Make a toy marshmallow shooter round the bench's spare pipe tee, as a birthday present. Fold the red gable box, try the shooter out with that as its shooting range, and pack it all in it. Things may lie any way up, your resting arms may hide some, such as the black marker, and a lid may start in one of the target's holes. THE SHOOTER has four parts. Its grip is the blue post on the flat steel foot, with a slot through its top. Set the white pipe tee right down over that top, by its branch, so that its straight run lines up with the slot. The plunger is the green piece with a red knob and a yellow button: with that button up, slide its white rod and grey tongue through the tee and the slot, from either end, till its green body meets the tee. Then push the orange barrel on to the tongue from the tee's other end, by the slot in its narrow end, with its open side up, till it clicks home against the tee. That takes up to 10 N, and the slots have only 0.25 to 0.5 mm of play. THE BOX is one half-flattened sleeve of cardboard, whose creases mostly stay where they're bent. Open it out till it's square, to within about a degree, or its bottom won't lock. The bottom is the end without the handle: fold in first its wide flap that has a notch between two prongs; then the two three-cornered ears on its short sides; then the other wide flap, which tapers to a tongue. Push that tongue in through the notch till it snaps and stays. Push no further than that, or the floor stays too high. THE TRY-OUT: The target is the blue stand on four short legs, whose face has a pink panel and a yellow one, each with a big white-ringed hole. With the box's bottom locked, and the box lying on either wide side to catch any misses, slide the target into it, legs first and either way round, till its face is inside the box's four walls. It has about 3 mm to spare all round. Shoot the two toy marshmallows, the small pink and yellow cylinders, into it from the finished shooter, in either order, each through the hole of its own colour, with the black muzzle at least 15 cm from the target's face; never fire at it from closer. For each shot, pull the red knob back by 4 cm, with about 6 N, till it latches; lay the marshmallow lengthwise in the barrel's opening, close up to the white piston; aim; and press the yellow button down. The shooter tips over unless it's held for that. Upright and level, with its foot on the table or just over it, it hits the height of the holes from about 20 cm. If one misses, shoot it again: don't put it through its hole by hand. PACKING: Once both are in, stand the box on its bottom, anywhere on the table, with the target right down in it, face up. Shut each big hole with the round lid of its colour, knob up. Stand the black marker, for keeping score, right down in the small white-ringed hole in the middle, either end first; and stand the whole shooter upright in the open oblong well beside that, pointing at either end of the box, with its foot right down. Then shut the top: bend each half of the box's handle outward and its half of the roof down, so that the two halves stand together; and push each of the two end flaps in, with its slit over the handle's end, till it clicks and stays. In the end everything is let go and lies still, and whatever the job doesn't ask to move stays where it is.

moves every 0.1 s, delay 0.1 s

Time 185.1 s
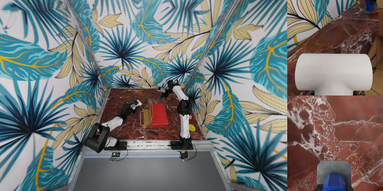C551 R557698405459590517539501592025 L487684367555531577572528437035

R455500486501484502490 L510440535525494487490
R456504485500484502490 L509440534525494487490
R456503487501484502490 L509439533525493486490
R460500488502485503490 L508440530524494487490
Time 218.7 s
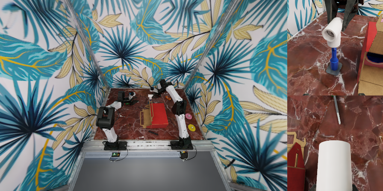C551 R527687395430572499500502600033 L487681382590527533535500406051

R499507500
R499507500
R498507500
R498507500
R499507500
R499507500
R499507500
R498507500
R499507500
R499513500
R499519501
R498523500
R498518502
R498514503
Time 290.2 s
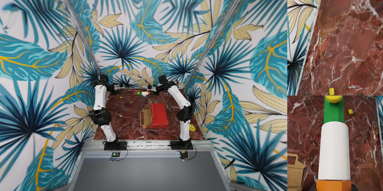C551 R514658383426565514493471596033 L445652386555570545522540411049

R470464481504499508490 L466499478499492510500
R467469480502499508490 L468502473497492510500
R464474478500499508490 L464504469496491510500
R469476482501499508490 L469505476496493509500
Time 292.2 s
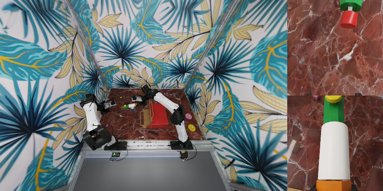C551 R483674357429569489477492597033 L429670343540583538537523410045

R483528487498492502490 L505530471485499498500
R484528486498491502490 L507532469484499497500
R483530484498491502490 L511537463482499495500
R484526486498491502490 L507529470484499497500
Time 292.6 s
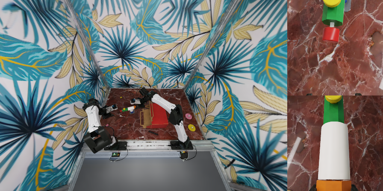C551 R480682354432571484473496596033 L433678335545584530539512409045

R484529483497491502490 L502518480488500499500
R485530482497490502490 L498510488491500501500
R486531481497490502490 L498508489492500501500
R488525484497491503490 L498508489492500501500
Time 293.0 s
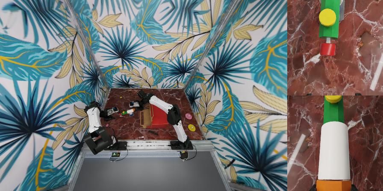C551 R478689350435573479468499595033 L435682332547584526539506408045

R490523487497493504490 L497508489492500501500
R491519491498494505490 L497508489492500501500
R491518492498495505490 L497508490492500501500
R491516493498495505490 L498508490492500501500
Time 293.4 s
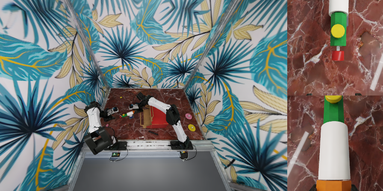C551 R477696348437574476466501594033 L434682332547584526539507408045

R491515493498495505490 L498508490492500501500
R492516492498495505490 L498508490492500501500
R492515492498495505490 L498508490492500501500
R492515491498495505490 L498508490492500501500
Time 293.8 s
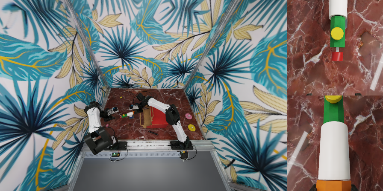C551 R477698348437574477466500594033 L434682331547585526539507408045

R492514492498495505490 L498507490492500501500
R492512492498495505490 L499506492493500500500
R492510492498495505490 L500505495495500499500
R493508491498495504490 L500504497496500499500
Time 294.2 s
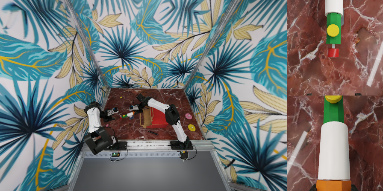C551 R477700348437574477466500594033 L434683330545586523539504408045

R493508491497495504490 L500503497497500499500
R493508491497495504490 L500503498497500499500
R493508491497495504490 L500503498497500499500
R494507491497495504490 L500503498497500499500
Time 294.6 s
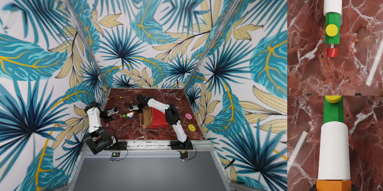C551 R477701348437574477466500594033 L434684329545587522539503408045

R494506491498495504490 L500503498497500499500
R494506491498495504490 L500503498497500499500
R493506491498495504490 L500503498497500499500
R494506491498495504490 L500502499
R494506491498495504490
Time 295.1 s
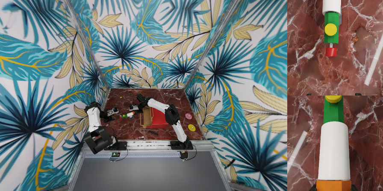C551 R477701348437574477465500594033 L434684329545587521539501408045

R494506491497495504490
R494506491497495504490
R494506491497495504490
R494506491497495504490
R494506491497495504490
R494506492498495504490
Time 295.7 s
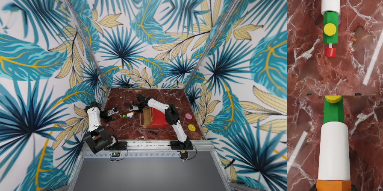C551 R476701348436573476465500594033 L434684329546587520539500408045

R496505493498496503490
R498504494498498501490
R499503496
R500503497
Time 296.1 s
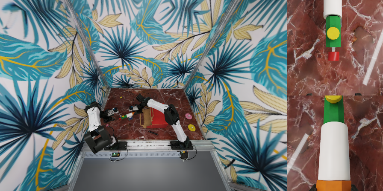C551 R475702347435571474462499592033 L434684329546587519539500408045

R500503497
R500503497
R500503497
R500503497
R500503497
R500503497
R500503497
R500503497
R500503497
R500503497
R500503498
R501503498
R501503499
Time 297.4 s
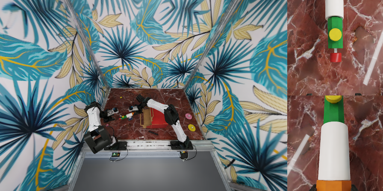C551 R475702346435571473461500592033 L434684329546587520539500408045

R502502499
R502502500
R502502500
R502502500
R502502500
R502502500
R502502500
R502502500 L506512501501499498500
R502502500 L511524503501499497500
R502502500 L516534505501498496500
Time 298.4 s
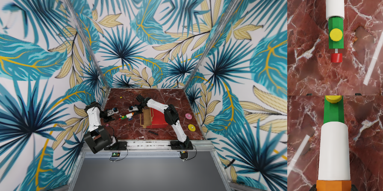C551 R474702346435570472461500592033 L434686329546587519539500408045

R502502500 L517532508503498497500
R502502500 L513523512505497498500
R502502500 L510517513506497499500
R501502500 L509513512506497499500
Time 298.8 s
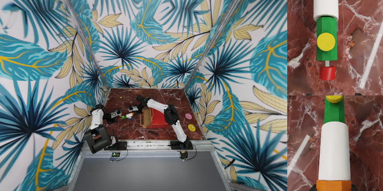C551 R475702346435570472461500592033 L439696329548586517539496408045

L509512510505498499500
L508510508504498499500
L507508507504498499500
L506508506503498499500
